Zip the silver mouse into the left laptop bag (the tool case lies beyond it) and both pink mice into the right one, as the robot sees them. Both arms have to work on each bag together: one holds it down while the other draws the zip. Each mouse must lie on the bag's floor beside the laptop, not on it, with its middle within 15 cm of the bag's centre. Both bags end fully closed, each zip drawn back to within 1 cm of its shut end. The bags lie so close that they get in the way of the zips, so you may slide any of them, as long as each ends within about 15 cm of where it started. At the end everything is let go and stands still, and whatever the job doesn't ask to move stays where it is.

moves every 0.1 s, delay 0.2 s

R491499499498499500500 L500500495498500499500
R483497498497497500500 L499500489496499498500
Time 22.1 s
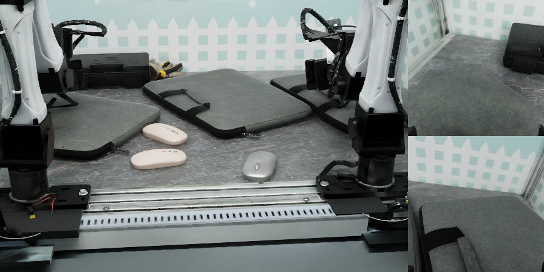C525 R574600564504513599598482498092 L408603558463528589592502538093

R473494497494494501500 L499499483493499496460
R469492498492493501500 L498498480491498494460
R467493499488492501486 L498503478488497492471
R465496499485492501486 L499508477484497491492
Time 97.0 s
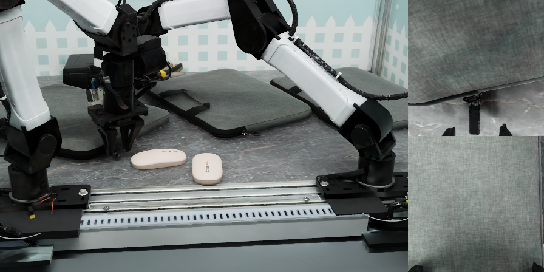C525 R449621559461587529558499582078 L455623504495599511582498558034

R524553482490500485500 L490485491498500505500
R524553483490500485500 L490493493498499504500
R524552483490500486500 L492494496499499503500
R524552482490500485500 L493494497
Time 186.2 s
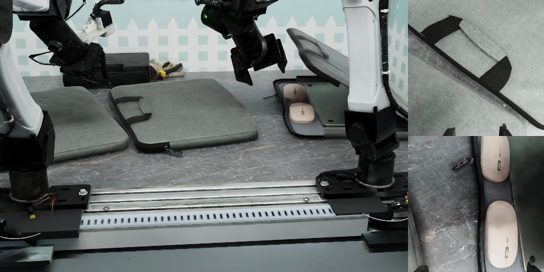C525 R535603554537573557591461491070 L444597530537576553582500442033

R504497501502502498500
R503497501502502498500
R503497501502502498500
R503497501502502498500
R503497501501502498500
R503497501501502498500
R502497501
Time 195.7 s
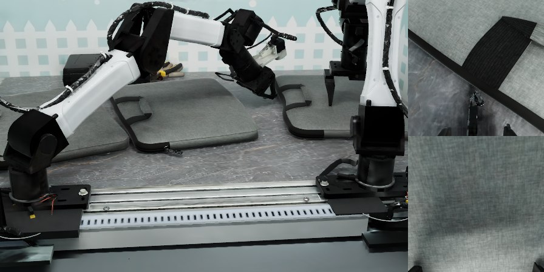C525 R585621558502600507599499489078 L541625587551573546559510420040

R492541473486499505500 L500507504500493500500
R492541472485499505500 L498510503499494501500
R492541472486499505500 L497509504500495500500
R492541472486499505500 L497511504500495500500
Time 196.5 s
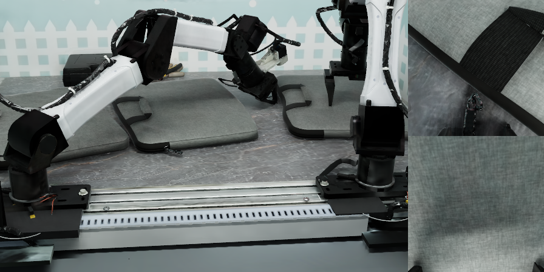C525 R585621558502600507599499489078 L542628587548573548562510422040

R492541472485499505500 L497515503500496500500
R492541472485499505500 L496518502500496501500
R492541472485499505500 L495521501499496501500
R492541472486499505500 L500500500500500500500
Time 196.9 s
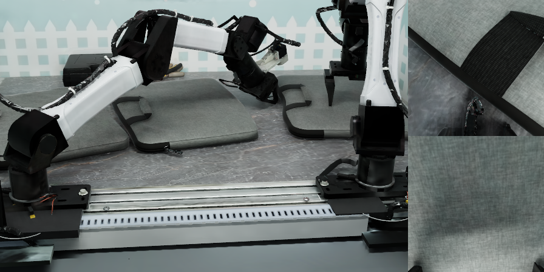C525 R585621558502600507599499489078 L543628588549572549562510422040

R492541472486499505500 L500500500500500500500
R492541472485499505500
R492541473486499505500
R492541472486499505500
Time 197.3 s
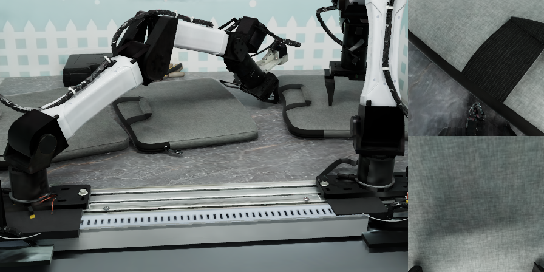C525 R585621558502600507599499489078 L543628589550570550563510423040

R492541472485499505500 L498502502500499500486
R492541472485499505500 L497503503500499500486
R492541472486499505500 L497503502500499500483
R492541472486499505500 L497503502500499500490
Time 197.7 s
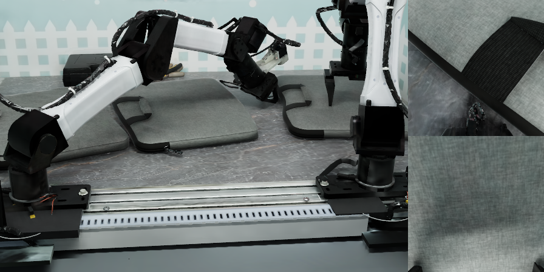C525 R585621558502600507599499489078 L543628589550570550563510423031

R492541472485499505500 L497503502500499500495
R492541473486499505500 L497503502
R492541472485499505500 L497503502
R492541472485499505500 L498502502
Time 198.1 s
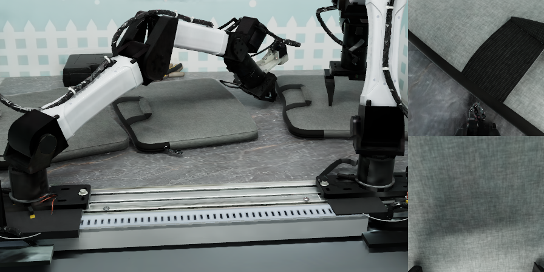C525 R585621558502600507599499489078 L543628588550571550563510423018

R492541472486499505500 L498502502500499500483
R492541472486499505500 L498502502500499500483
R492541472486499505500 L500502500500501500492
R492541473486499505500 L500502500500500500492
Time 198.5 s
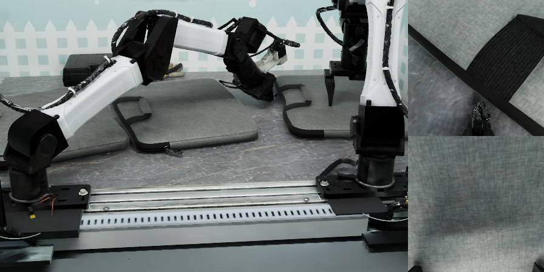C525 R585621558502600507599499489078 L543628589550571551563511423009

R492541473486499505500 L499502501500500500492
R492541473486499505500 L496524487494501505492
R492541472485499505500 L492547473489502509492
R492541472485499505500 L494547464487504509492
R492541472485499505500 L496547454485506509492
R492541472485499505500 L496547443482510510492
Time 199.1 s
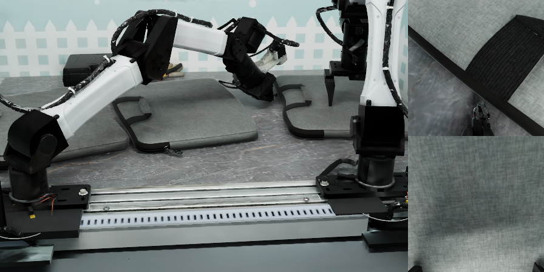C525 R585621558502600507599499489078 L543628589551570550563510423009

R492541472485499505500 L498546434480513510492
R492541472486499505500 L497545430479515510492
R492541472485499505500 L496544427477517511492
R492541472485499505500 L495543425476518511492
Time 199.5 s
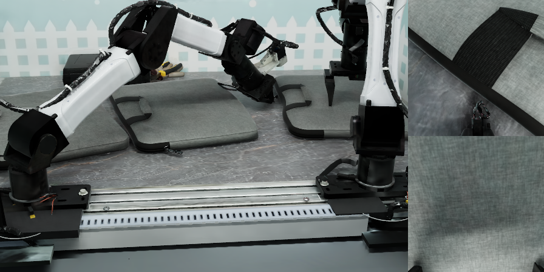C525 R585621558502600507599499489078 L543628585552570549561509422009

R492541472486499505500 L494542423476518512492
R492541472486499505500 L494542420476517512492
R492541472485499505500 L493541418476515513493
R492541473486499505500 L492540418476513514493
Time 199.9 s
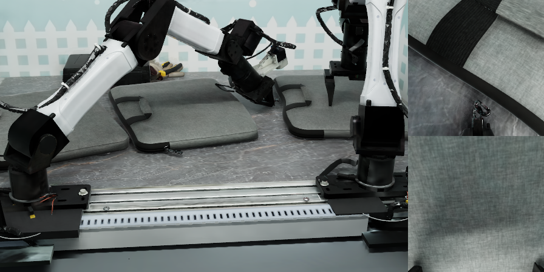C525 R585621558502600507599499489078 L542628577556572541555505416008

R492541472486499505500 L491540417477511515493
R492541472485499505500 L490540417478510515493
R492541472485499505500 L489539416479509516493
R492541472485499505500 L488539417480508516493
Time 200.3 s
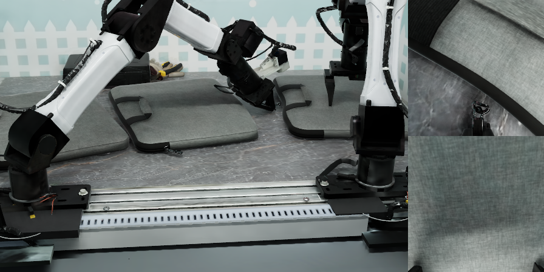C525 R585621558502600507599499489078 L542628570556574537552503415008

R492541472485499505500 L486539419481507516493
R492541472486499505500 L486538420482505516493
R492541472486499505500 L485538422483503516493
R492541472485499505500 L484538425484501515493
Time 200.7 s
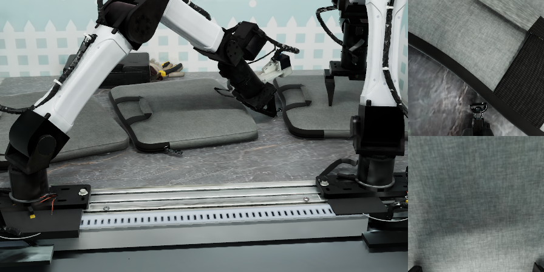C525 R585621558502600507599499489078 L542629560555577533551501414008

R492541473486499505500 L483538427485500515493
R492541472486499505500 L483538428486500515493
R492541472485499505500 L482539428486499515493
R492541472485499505500 L482539429486498515493
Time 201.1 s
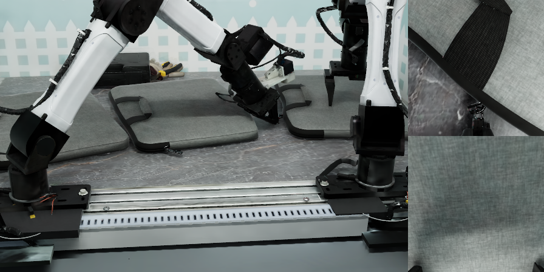C525 R585621558502600507599499489078 L541629548552579533554500416008

R492541472486499505500 L482539430487497515493
R492541472486499505500 L482538432487496514493
R492541472485499505500 L483537432488496514493
R492541473486499505500 L487536431488495513493
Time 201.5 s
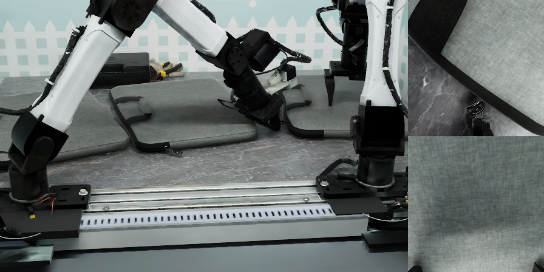C525 R585621558502600507599499489078 L541629539548580536559500420008

R492541472485499505500 L492534430489493512493
R492541472485499505500 L499530434489496509493
R492541472486499505500 L505528438490499507493
R492541472486499505500 L508523450491497505493
